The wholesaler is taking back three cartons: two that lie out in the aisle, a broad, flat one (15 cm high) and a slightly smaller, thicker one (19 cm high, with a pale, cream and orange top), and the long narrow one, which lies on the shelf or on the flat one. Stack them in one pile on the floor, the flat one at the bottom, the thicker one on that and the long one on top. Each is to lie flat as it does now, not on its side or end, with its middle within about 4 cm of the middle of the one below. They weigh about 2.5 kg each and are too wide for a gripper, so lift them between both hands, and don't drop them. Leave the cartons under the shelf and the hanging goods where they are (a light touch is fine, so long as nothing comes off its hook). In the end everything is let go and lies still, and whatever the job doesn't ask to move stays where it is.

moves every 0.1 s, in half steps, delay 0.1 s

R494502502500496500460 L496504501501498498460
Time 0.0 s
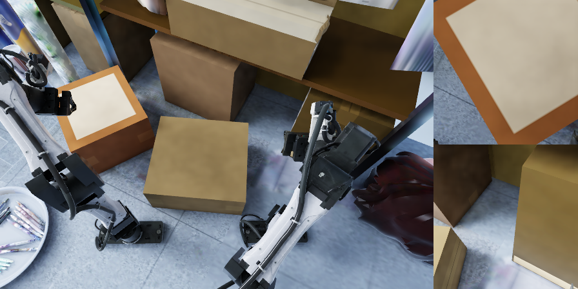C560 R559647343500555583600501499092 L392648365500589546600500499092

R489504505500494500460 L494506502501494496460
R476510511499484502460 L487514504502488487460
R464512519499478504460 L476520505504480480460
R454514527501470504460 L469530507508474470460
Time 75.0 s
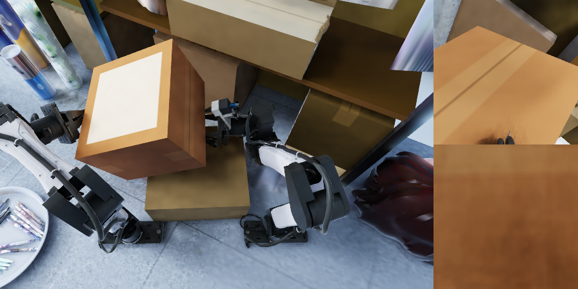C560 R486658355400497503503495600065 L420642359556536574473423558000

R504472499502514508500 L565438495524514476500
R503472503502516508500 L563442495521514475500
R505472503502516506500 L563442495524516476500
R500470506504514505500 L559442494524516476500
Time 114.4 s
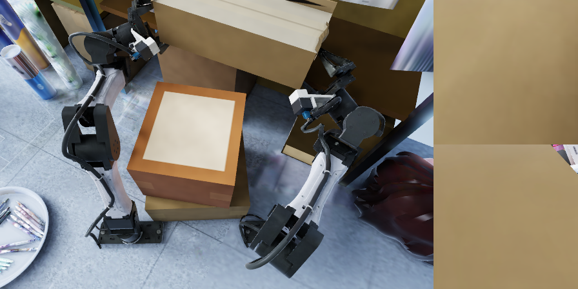C560 R554611367447477581530405492089 L474609407594474521528596492090

R455476468514486479500 L547470442523516508500
R455478470513486479500 L549472441521516508500
R456482472511486480500 L549474443521516508500
R456482472511486480500 L549474443521516508500
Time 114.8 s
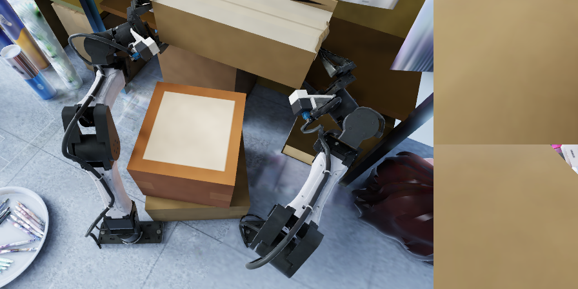C560 R554610367447476581529405491089 L474608407594473521528596494090

R456482472511486480500 L549474443519516509500
R456482472511486480500 L549474443519516509500
R456482472511486480500 L549474443521516508500
R456482472511486480500 L549474443521516508500
R456482472511486480500 L549474443519516509500
R453482470511486480500 L553476440522518510500
R448484468510484478500 L555478435523520514500
R446484466511482476500 L559482432526522515500
R443486465511480474500 L561484427526524517500
R443486463511480474500 L561486427526522517500
R443488463511480474500 L560488429524522516500
R440488460512480471500 L558492424524520516500
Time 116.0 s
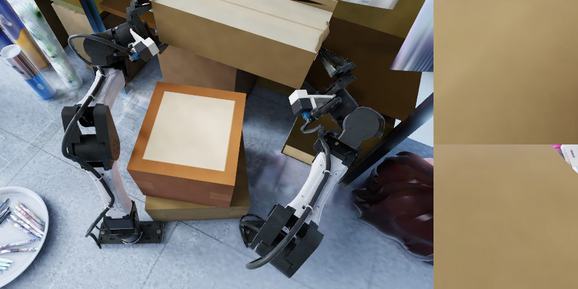C560 R554610367447476581529405491089 L474608406594473521528596495090

R438490456512480471500 L555496420524518516500
R437492452514480471500 L551500413525516513500
R436494448514480471500 L545504407525514513500
R434496447514480471500 L542506404525512513500
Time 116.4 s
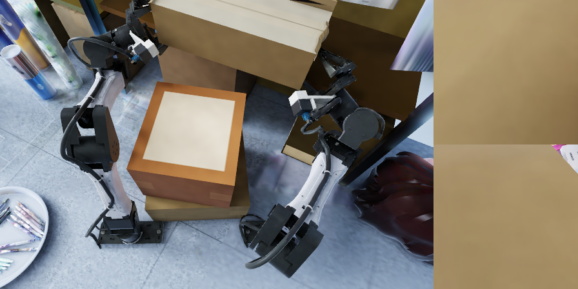C560 R553609366445475580527404489089 L473608404593471523530595497090

R436500447515482473500 L542508404524512516500
R435498445517484474500 L540508404525512513500
R437496444517486474500 L540506404525512513500
R437496446517488474500 L536506407525510513500
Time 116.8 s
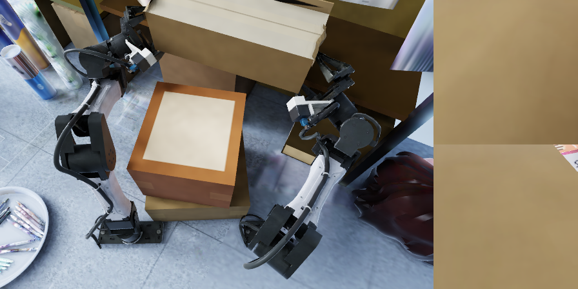C560 R552610364444474579526404487090 L470609400591469527532595500090

R440496447518488476500 L537506409525510513500
R443496451520490477500 L537506409526508515500
R445496452518490478500 L538506411526510515500
R449494457516490478500 L542506420524512516500
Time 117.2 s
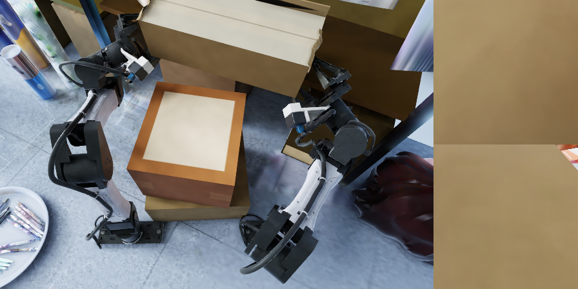C560 R549610360444472578524404482090 L467609394589466532533594506090

R452494458514490479500 L544508424520514517500
R452496460513490479500 L544512426520514517500
R452498460513492479500 L544514426518514518500
R453498462513492479500 L546514432518516518500
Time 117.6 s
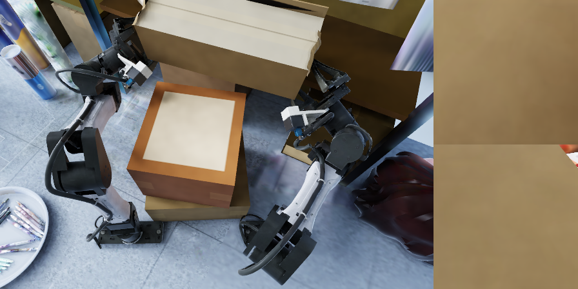C560 R548610359443470577523405480090 L465609392587465534534594509090

R453496462513492479500 L546512432518516518500
R453498464513490481500 L543514430516516518500
R456498465513490481500 L544514432517516520500
R457498467511492482500 L547514435517518520500
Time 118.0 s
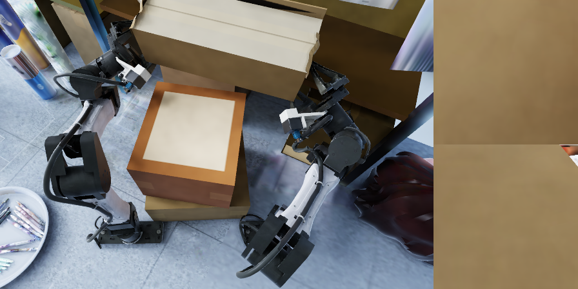C560 R547610358443469576523405479090 L464608389586464536535593510090

R457496469511492482500 L548514437517518520500
R457498469511492480500 L549518441515518521500
R460498471511492480500 L549516441515518521500
R460498471511492480500 L551516442515520521500
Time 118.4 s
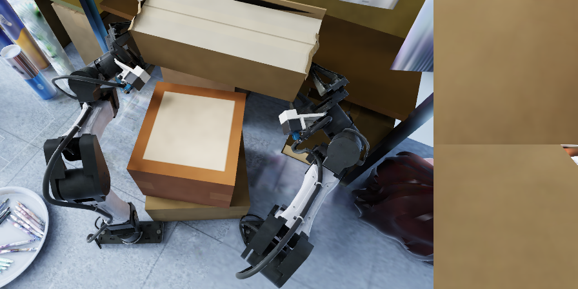C560 R547610357443469576523405479090 L464608389586464536535593511090

R460498471511492480500 L552516444515520521500
R460498471511492482500 L552516444515520521500
R460498471511492480500 L552516444515520521500
R460498471511492480500 L552516444515520521500
R460498471511492480500 L552516444515520521500
R460498471511492482500 L550518445515520521500
R460498471511492482500 L548518445514518519500
R458500467511492482500 L541520437514516519500
R455500463512492484500 L535522429514512517500
R453498456514492485500 L523520418514508517500
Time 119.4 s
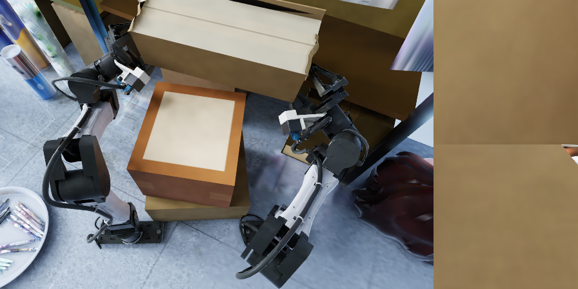C560 R547610357443469576523405479090 L463609387585463537535593512090

R452496452514492485500 L517520413515504516500
R452496452515492487500 L515522412513502515500
R454498453515492489500 L513528414512502513500
R455502455514494490500 L513534419510500514500
